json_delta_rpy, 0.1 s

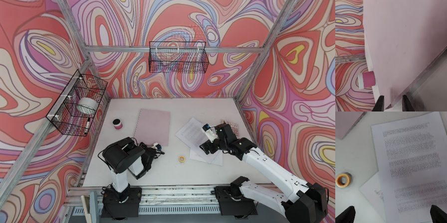R 240 -167 146, 47 33 -82, 56 -83 0, 88. L 288 228 24, 89 25 -39, -35 -19 -92, 22. Camera -115 72 873, 63 -2 -78, -2 -100 1

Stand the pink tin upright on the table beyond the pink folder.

{"left": {"grip": 0.23}}
